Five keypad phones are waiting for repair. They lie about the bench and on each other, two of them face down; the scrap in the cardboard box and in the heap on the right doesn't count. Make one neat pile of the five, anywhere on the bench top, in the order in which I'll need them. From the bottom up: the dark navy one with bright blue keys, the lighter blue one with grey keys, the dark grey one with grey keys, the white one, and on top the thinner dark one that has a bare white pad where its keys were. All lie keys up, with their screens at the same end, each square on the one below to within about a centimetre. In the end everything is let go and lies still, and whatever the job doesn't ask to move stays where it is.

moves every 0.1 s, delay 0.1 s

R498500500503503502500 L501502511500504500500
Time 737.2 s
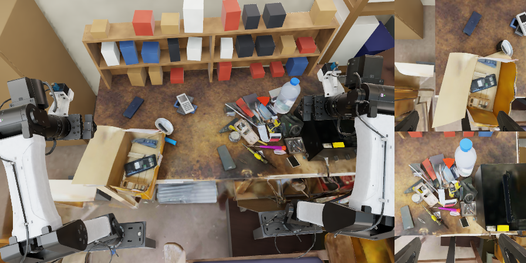C562 R588652350498588548600499506095 L409655335500590544600498504095

R495501500506506503500 L503505523501508500500
R488502500509508506500 L504508536501511500500
R481500500512508508500 L506507544503513500500
R478499502515508510500 L508505548505514500500
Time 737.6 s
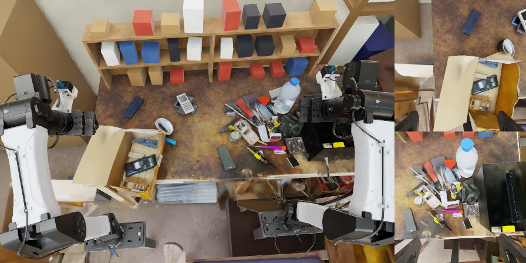C562 R585654350497585552600502502095 L409659341503591541600497499095

R486497504512507508500 L507500535505511500500
R484497506512507509500 L508501535505510500500
R479498507512506510500 L508503537505511500500
R472502505513505512500 L509507544505512500500
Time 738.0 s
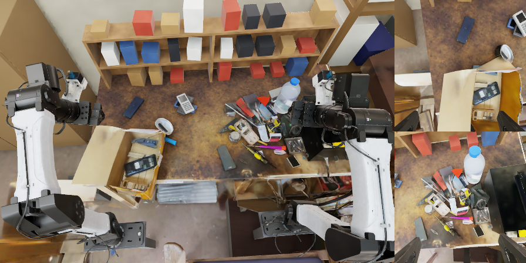C562 R579655349493579561599510499095 L410662352507591541599497490095

R481498504511505510500 L507506534504510500500
R482495506511505511500 L508508533505509500492
R480495508511505513500 L509508535505509500492
R472500506511503515500 L510512542505511500495
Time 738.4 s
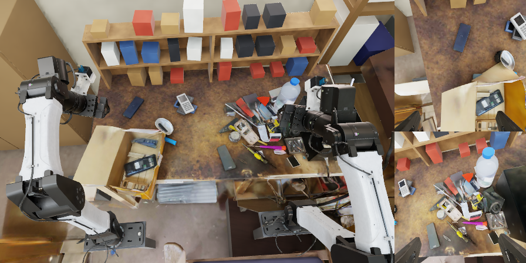C562 R571657349487572568598520498095 L412667362510591541598498482089

R480497505509503511500 L508509534504509499500
R481495506510503512500 L507512532504508499492
R479494508511503514500 L508512533505508499492
R473499506510502516500 L509516539505510500500
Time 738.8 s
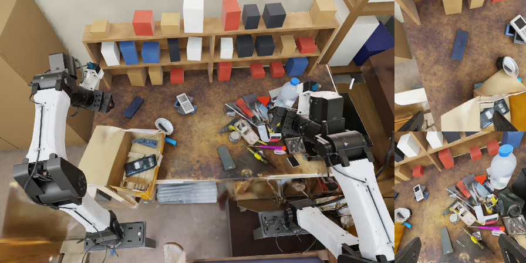C562 R564659350479565573595531500095 L413673371513590541597497475081

R480495505509503513500 L509513531504508499500
R480492507509503514500 L509516530504508499495
R479492507509503515500 L508517530505508499495
R474495506509502517500 L509524534505509499500
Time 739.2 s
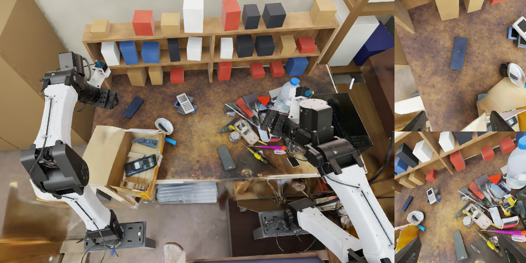C562 R556661350471558576591542503095 L414680380515590541595498470076

R481494505507502514500 L508519527504507499500
R481492506507502515500 L509521525504507499500
R480491507507502517500 L508523525505507499500
R473494505507501518500 L509532527504508499500
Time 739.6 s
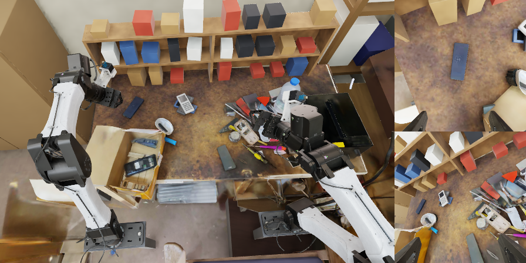C562 R549663351463551578585553505095 L415688387517589542594498465075

R481493504506501514500 L509530519502506499500
R481490505506501516500 L509535515501506499500
R480489506506502517500 L509535514502506499500
R474493505506500519500 L509541516503506499500
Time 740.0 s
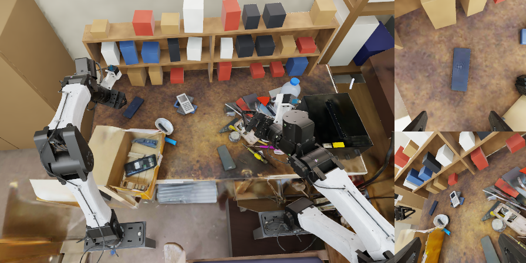C562 R542664352456543579577564508095 L416697392519589543592499462075

R480493504505501515500 L508534513502505498500
R477493506505501519500 L508534510501505498500
R470492507505500523500 L508532510502504499500
R462494507503499527500 L508531508502504499500
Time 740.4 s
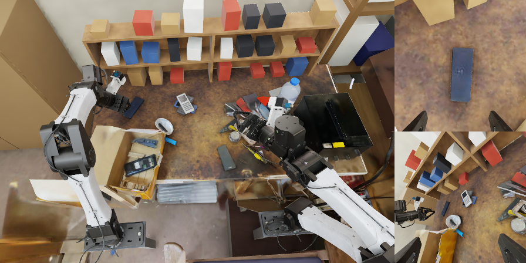C562 R534666352449535579566574511095 L416708395520588542591499460075

R460492507503499530500 L508531505501504499500
R461487508503499532500 L507524505501504498500
R463483507503499533500 L507516505502503498500
R463478508503499535500 L507510504502503498500
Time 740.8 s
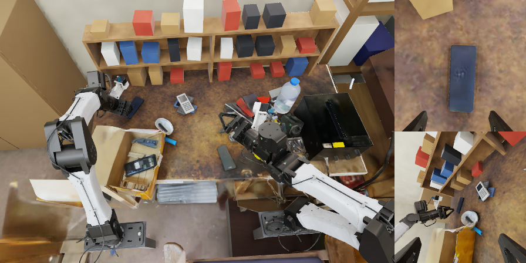C562 R521672354440525576548587510095 L417716396520588543591499458075

R463478508503499535500 L507508501501503498500
R465479508502499535500 L507507500500503498500
R467477508501499535500 L507506500499503498500
R470474509501499536500 L507506499499502498500
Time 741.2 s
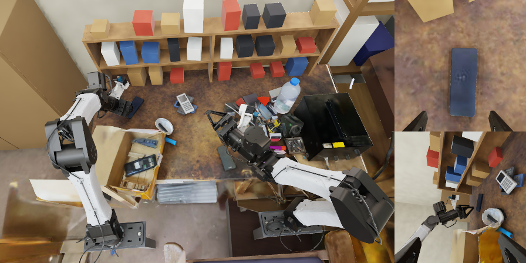C562 R507674357433510574524597508095 L417717397520587544591500458075

R472472510501498535500 L507507499499502498500
R481468509502499529500 L507507499499502498500
R486463510504500523500 L507507499499502498500
R489464509504501518500 L507507499499502498500
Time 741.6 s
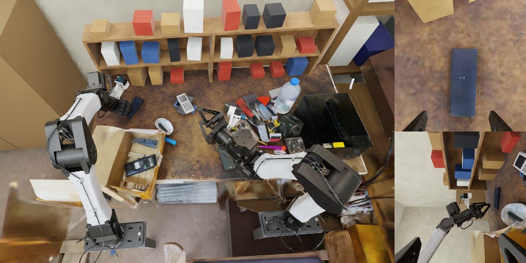C562 R499675360431496573500600505095 L417717397520587545591500458075

R488472510503501513500 L507507498498502498500
R489483509502500509500 L507507498498502499500
R493489506501500506500 L506506498
R494491505501500505500 L506505498
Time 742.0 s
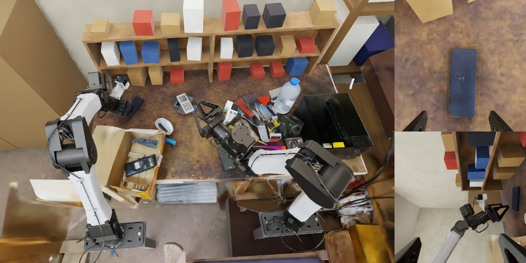C562 R496669363432487573489599508095 L417717397521587544591500458075

R493490505501500505500 L505505498
R492489507502500505500 L504505498
R493491506501500504500 L504505498
R494491505501500504500 L504505498
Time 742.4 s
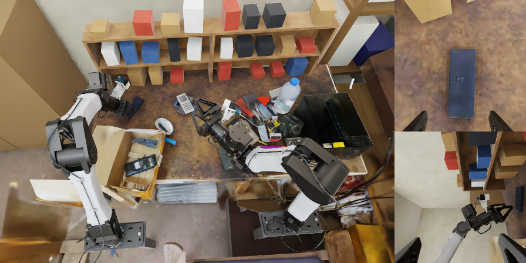C562 R494668365433485572486599507095 L418717397521587544591500457075

R495491505501500504500 L504504498
R495493504501500503500 L504504498
R497494503501501503500 L504504498
R498494502502501502500 L503504498
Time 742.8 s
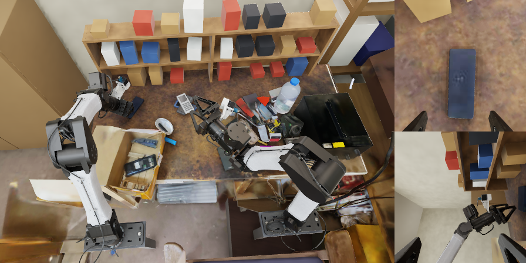C562 R493668366433485572485599507095 L418717397521587544590500457075

R498493501502501502500 L503504498
R498493501502501502500 L503504498
R498493501502500502500 L503504498
R498493501502500502500 L503504498
R498493501502500502500 L503503498
R498493501502500502500 L503502499
R498493501 L502501499
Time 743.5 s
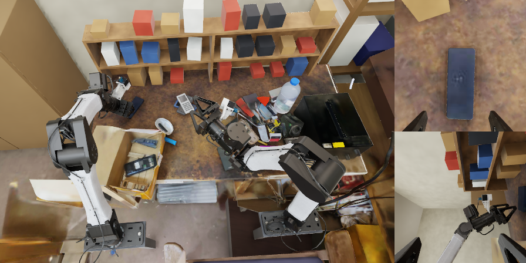C562 R493668366433485573485599507095 L418718397521587544590499457075

R498494501 L502501499
R499496500
R499498500
hold
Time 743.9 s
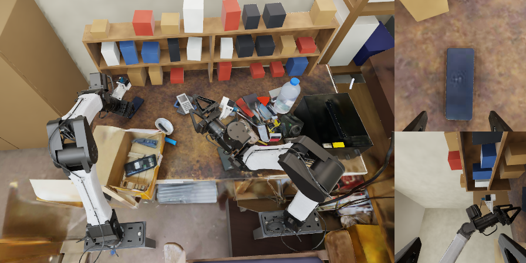C562 R492666367433482572483598508095 L418718397522587543590499457075

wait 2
L502502503
L504505507500501500500
L504511509
L502512510
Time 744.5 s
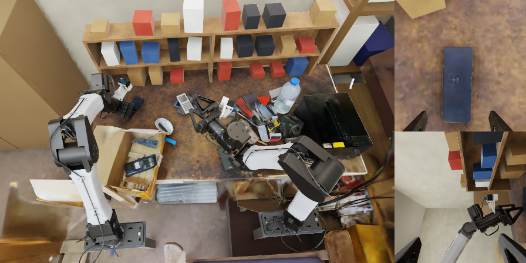C562 R492666367433482572483598508095 L419721396522588541590498456075

L500509511
L498502512505500501500
L498501512505500501500
L499501511505500501500
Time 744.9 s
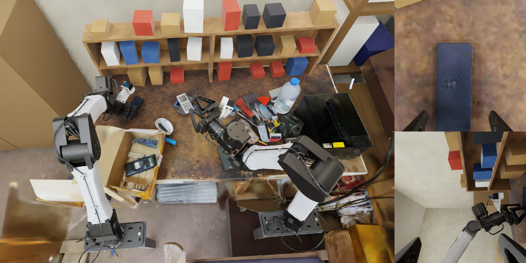C562 R492666367433482572483598508095 L420726397523589540589497455075

L499504509504500500500
L499506507
L499507506
L499508505
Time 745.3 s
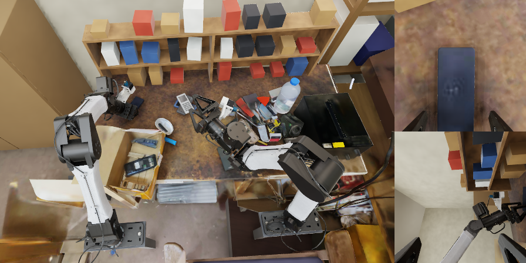C562 R492666367433482572483598508095 L420727399523588541589498455075

L499506504
L499504503
L499501503
L499501503
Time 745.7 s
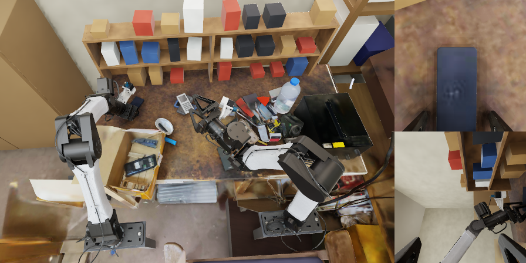C562 R492666367433482572483598508095 L420729399523588542589498455075

L499501502
L499501502
L499501502
L499500502
L499500502
hold
